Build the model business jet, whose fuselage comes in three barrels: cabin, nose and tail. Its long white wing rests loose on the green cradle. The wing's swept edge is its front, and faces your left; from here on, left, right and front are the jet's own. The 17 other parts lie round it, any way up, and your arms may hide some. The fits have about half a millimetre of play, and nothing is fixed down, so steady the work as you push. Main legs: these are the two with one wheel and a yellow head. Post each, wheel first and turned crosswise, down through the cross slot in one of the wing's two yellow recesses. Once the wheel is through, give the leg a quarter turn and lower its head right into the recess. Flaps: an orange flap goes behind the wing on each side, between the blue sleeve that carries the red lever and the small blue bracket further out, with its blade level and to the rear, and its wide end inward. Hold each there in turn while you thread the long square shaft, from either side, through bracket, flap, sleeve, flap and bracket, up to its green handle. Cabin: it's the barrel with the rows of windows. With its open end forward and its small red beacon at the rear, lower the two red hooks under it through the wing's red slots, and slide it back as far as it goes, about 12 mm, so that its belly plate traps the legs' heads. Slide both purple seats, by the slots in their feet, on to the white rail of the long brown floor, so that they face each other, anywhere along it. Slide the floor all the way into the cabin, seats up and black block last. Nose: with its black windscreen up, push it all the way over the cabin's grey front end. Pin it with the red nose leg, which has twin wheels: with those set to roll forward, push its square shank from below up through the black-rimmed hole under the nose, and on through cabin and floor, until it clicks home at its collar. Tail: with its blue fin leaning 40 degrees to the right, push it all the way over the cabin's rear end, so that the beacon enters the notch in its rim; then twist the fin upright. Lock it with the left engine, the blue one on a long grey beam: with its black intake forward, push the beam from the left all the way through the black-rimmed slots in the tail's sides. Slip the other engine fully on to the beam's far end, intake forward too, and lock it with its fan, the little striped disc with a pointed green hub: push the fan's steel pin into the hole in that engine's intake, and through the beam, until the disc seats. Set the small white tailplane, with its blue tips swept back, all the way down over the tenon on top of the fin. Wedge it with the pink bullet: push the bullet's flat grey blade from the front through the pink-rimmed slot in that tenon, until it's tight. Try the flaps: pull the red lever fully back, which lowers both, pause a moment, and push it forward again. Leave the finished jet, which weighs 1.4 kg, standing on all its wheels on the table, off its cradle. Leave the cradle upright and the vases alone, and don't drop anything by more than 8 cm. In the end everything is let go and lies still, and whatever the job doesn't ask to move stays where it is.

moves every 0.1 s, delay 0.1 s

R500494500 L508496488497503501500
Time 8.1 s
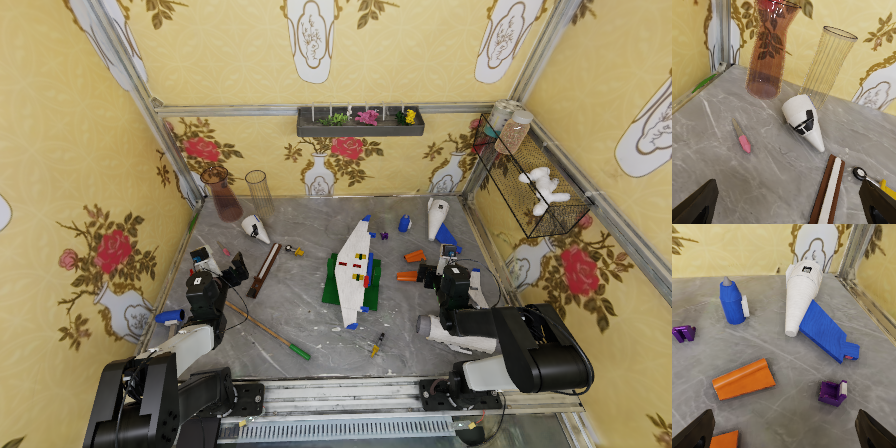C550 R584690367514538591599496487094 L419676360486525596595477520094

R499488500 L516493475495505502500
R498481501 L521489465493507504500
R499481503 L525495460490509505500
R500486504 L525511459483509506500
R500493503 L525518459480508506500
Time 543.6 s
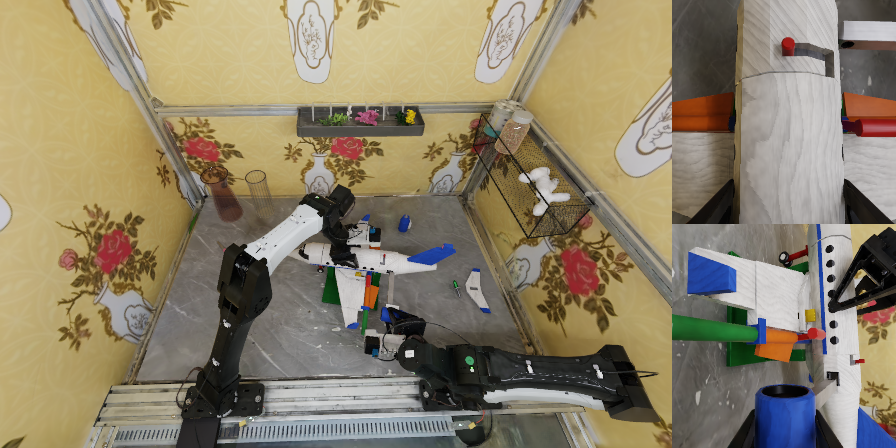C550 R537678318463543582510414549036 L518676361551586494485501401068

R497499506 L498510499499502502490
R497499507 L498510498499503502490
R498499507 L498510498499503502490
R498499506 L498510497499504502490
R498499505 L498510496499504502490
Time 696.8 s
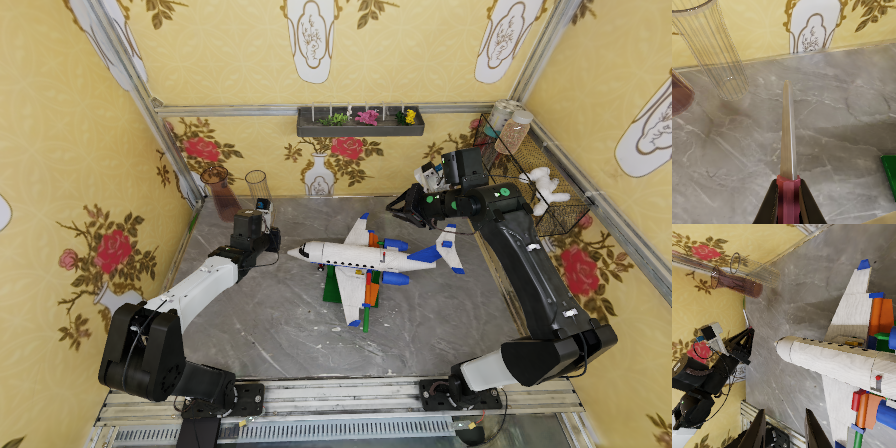C550 R536623361435562544569572501027 L456666380515555582598504480013

L539431500534520504490
L538431499534520503490
L538432498534520503490
L538432497535520503490
L540434495535520502490
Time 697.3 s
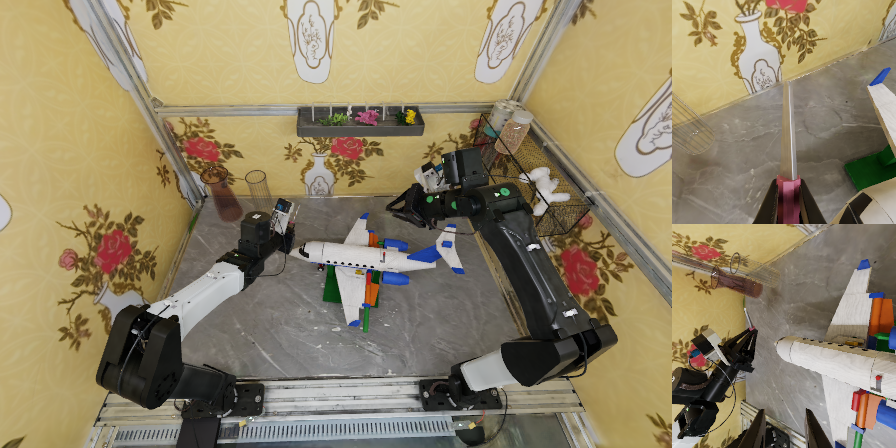C550 R536623361435562544569572501027 L472658380536539585588516455013

L539438494534520502490
L539443494533520502490
L539448494533520502490
L540450494533520502490
L540448493533521501490
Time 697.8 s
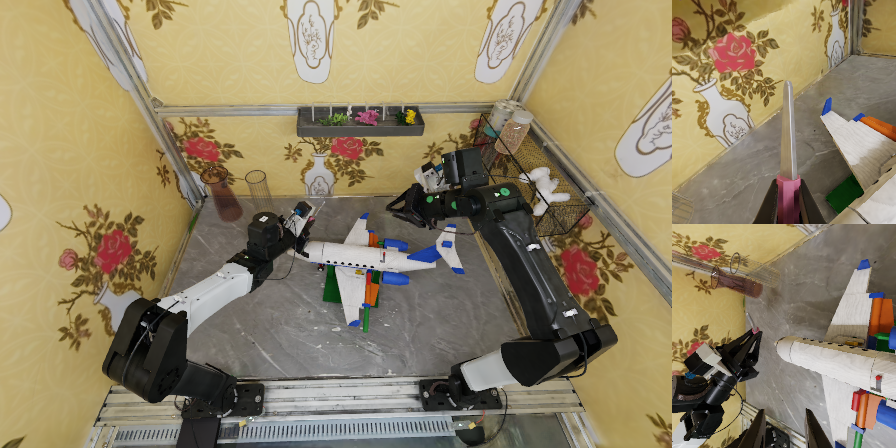C550 R536623361435562544569572501027 L487653378558525577571531437013

L540446492534521500490
L540442492535521499490
L541441492536521498490
L541443491535521498490
L538447491534519498490
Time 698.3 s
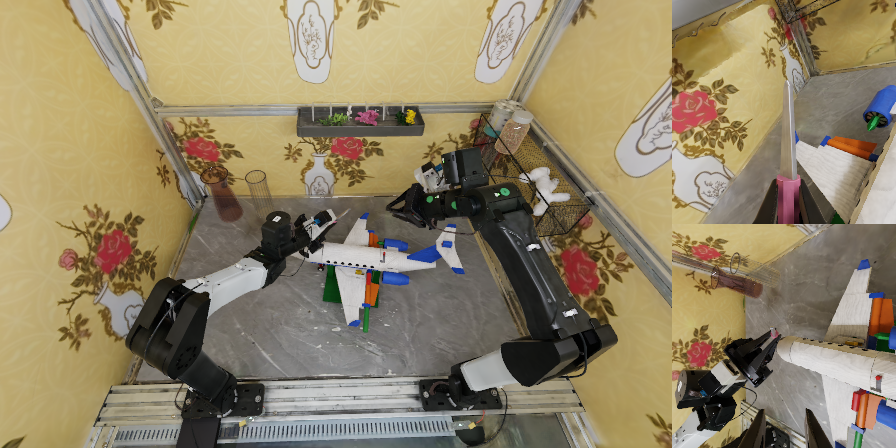C550 R536623361435562544569572501027 L504652376578515560548547426013

L532450490532517498490
L526452491529514497490
L516453493525509495490
L513454495523507495490
L512456495522505495490
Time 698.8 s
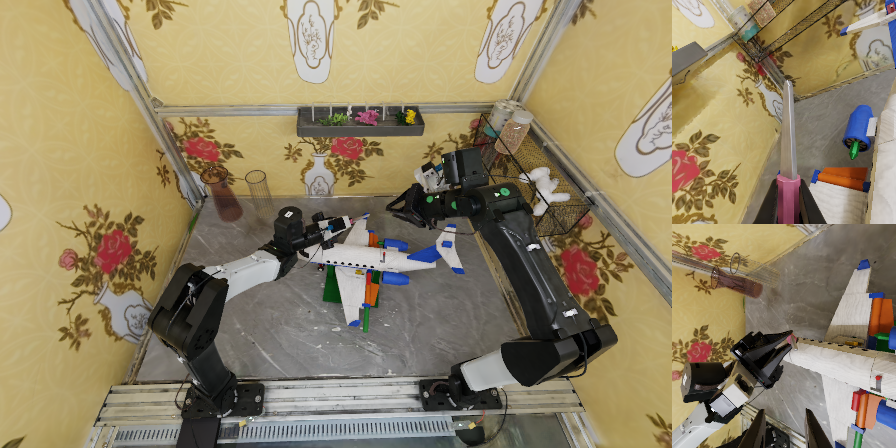C550 R536623361435562544569572501027 L514650374589510545531559426013

L512457496521505495490
L511459496520504495490
L510461497519504494490
L509461498519503494490
L509461498519503494490
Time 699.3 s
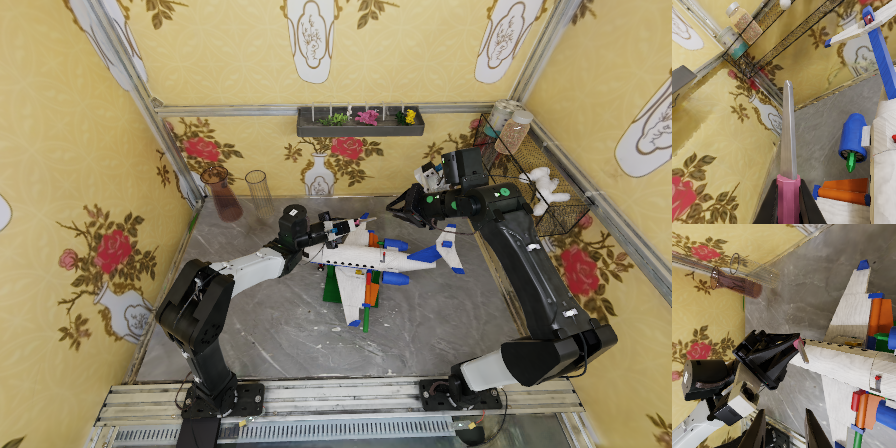C550 R536623361435562544569572501027 L518650373592508538524565428013

L507460498518502494490
L505458498517501494490
L502459499516499493490
L501460499515499493490
L500462500514498493490
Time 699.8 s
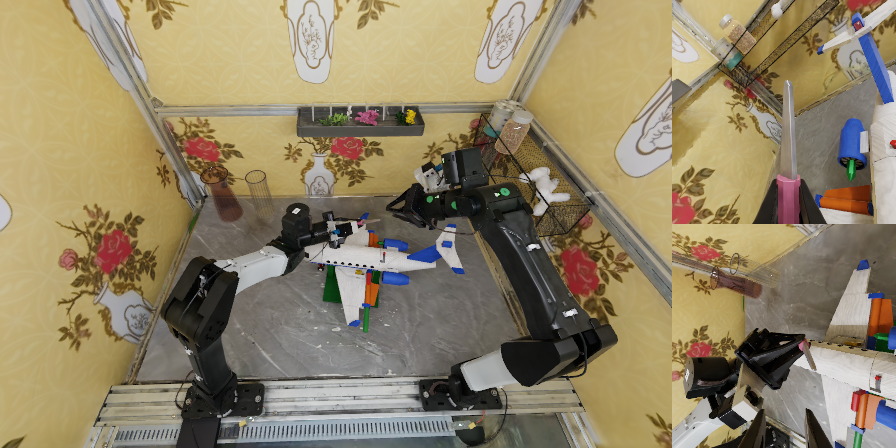C550 R536623361435562544569572501027 L520649373593507535521567429013

L500462500514498493490
L500464500512498494490
L499470501510498495490
L497476500507498496490
L497483499505498497490
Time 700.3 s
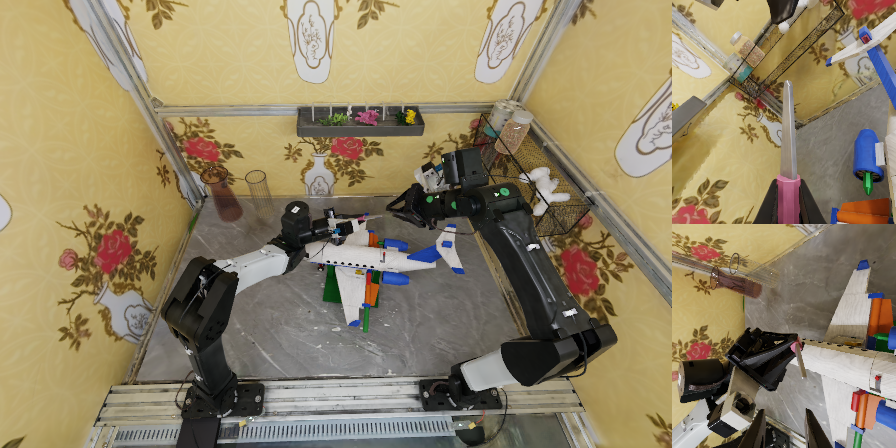C550 R536623361435562544569572501027 L521643373594500535524573436013

L497488499503498498490
L498494500
hold
L500505500
L500506500
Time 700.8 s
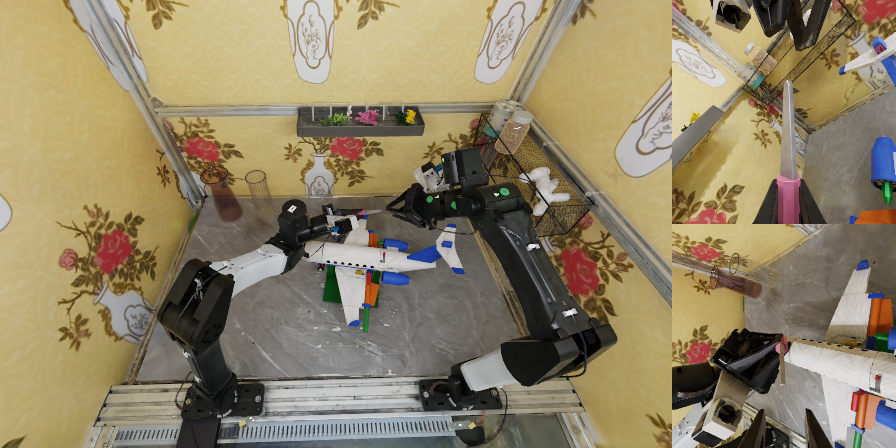C550 R536623361435562544569572501027 L520639373593496537527575439013

L500506500
L500506500
L500505500
L500505500
L500505500
L500505500
L500505500
R494504505500499501500 L500505500
R488509509500498502500 L500504499
R484513513501498503500 L500504500
R481512513501498503500 L500502500
R485504510502498503500
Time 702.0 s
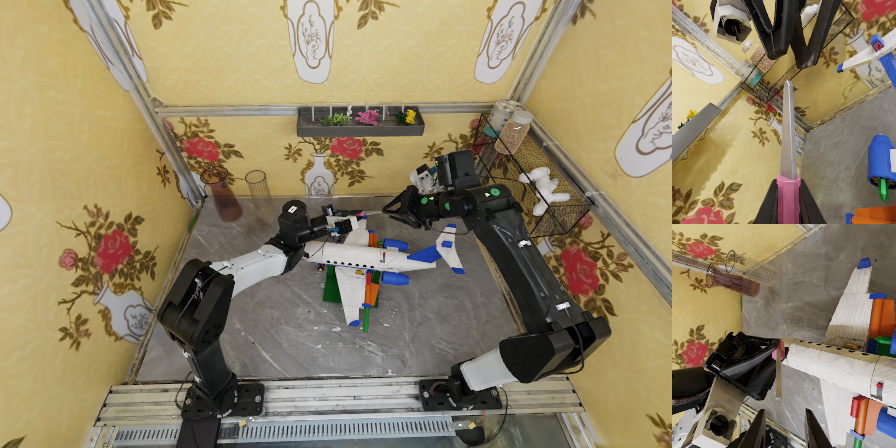C550 R533629363434563542569572501027 L520640373593498537526574438013

R487498509503499503500
R488498507502500503500
R487501506501500503500
R488503506
R491504507
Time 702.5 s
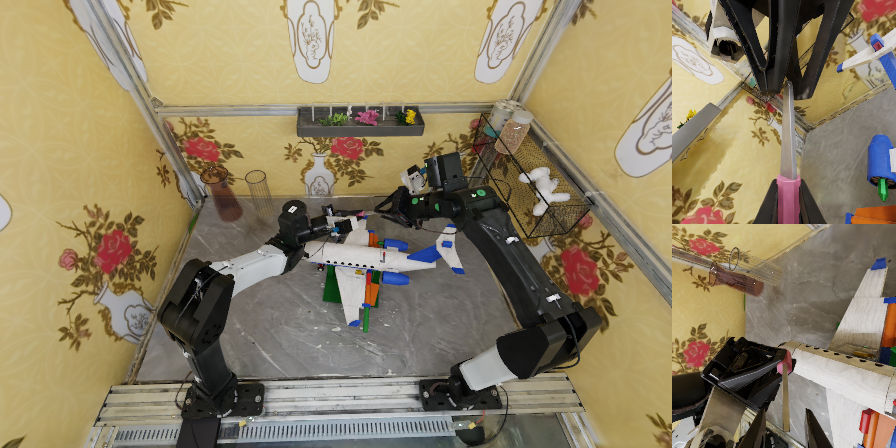C550 R529630366432561542568573503027 L520640373593498537526574438013

R491503506
R491502506
R490502505
R493501505
R495500503
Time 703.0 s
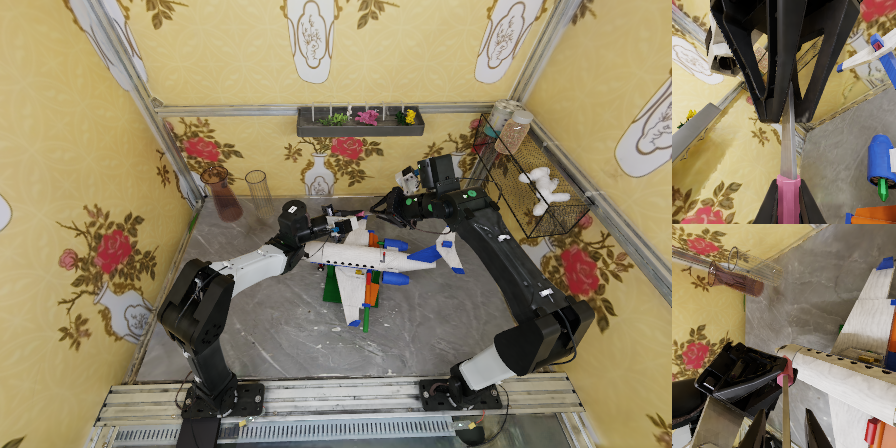C550 R527632367432561542568573503027 L520640373593498537526574438013

R497499502
R497498501
R497499501
R497498501
R497498501
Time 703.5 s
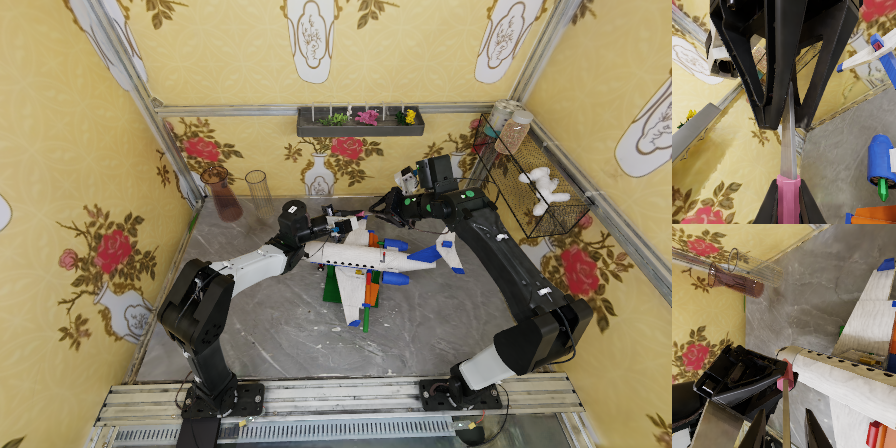C550 R526632368432560542568574503027 L520640373593498537526574438013

R498499500
hold
hold
hold
hold
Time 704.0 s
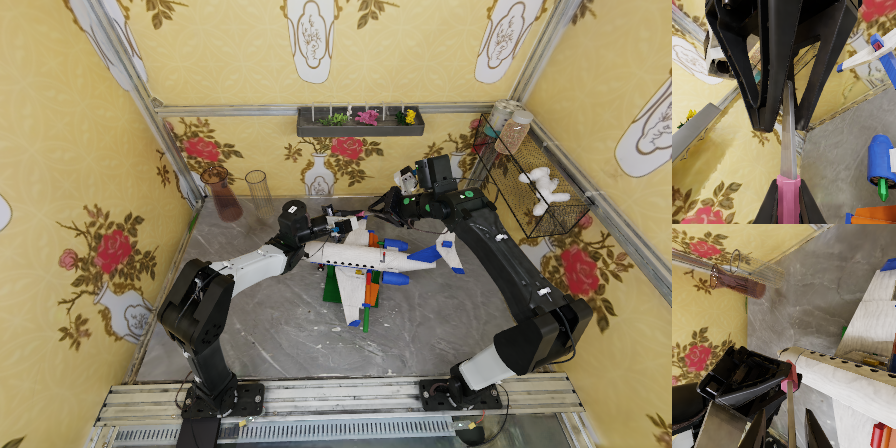C550 R526632368432560542567574503027 L520640373593498537526574438013

R500502500500500500490
R499503500500500500490
R499504500499500500494
R499503500
hold
hold
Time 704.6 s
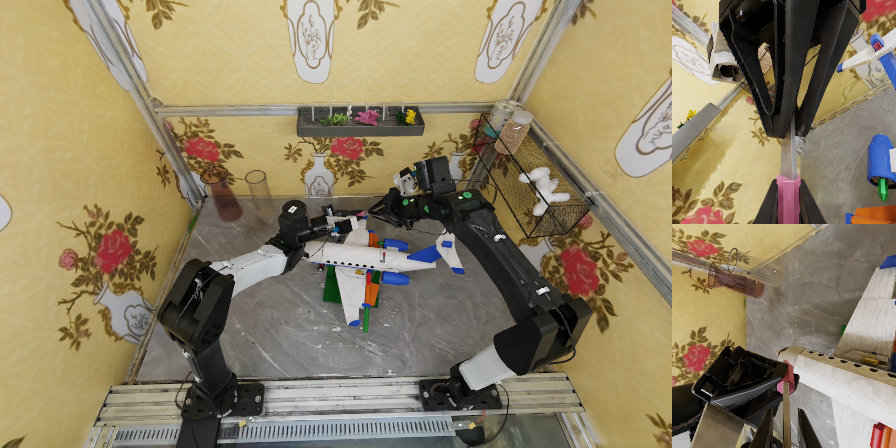C550 R526633368432560542567574502017 L520640373593498537526574438013

hold
hold
hold
R500500500500500501483
R500500500500500501483
hold
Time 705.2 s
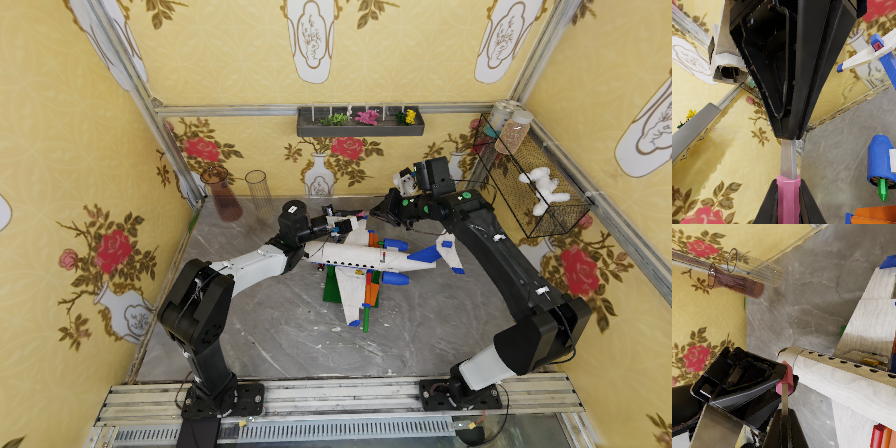C550 R525634368432560542567574502004 L520640373593498537526574438013

hold
hold
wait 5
L501499500501500500517
L501499500501500500517
L501499500500500500515
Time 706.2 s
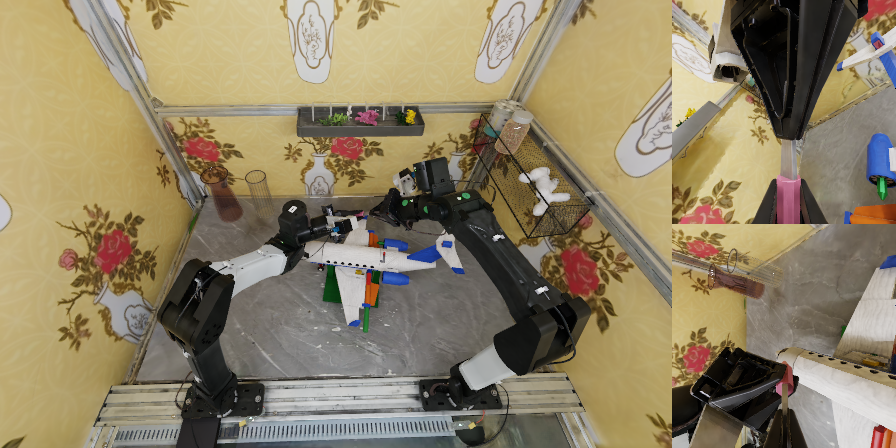C550 R525634368432560542567575501004 L520640373593498537526574438028

R500498499
R500498500
R501498500
R501498500
R500498500
R500498500506496496497
R500498500511491493497
R501498500515488490497
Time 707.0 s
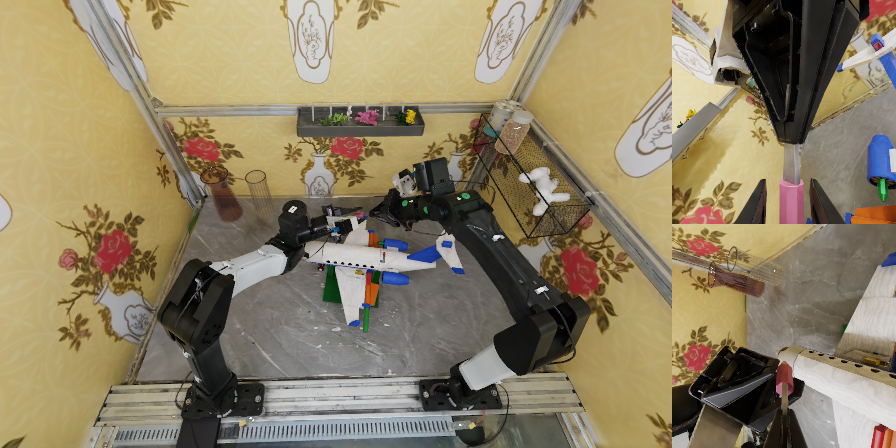C550 R525634368432560541567574505004 L520640373593498537526574438029

R501498500518486488497
R501498500519484487497
R501498500520484487497
R501498500520484487497
R501498500520484487497
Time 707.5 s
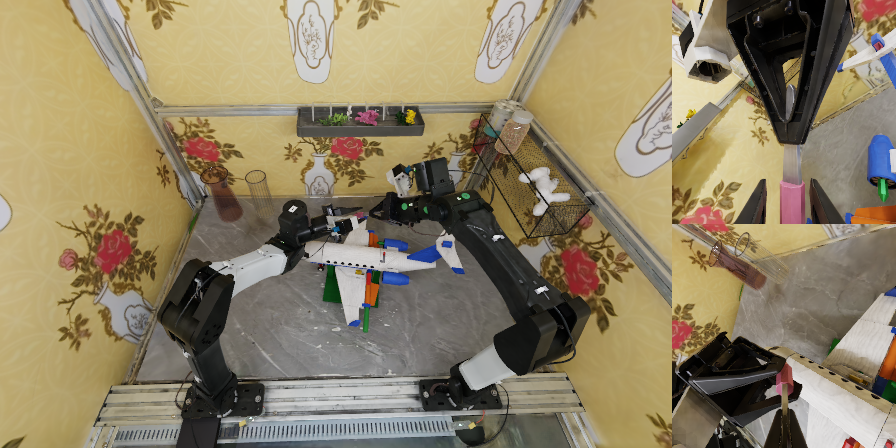C550 R525634368432560541573561531004 L520640373593498537526574438029

R501498500520484487497
R501498500520483487497
R501498500520483487497
R501498500520483487497
R500498500515488490497
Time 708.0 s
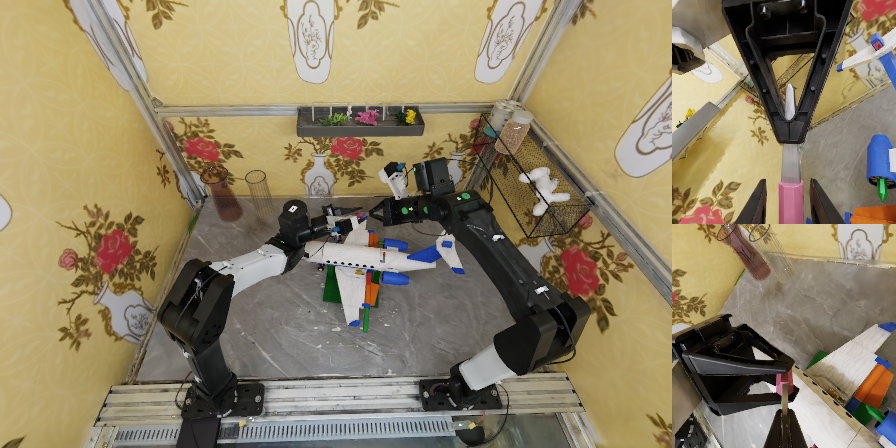C550 R525634368432560542571541557004 L520640373593498537526574438029

R500498500510492493497
R500498500506496496497
R501498500503498498497
R501498500
R501498500
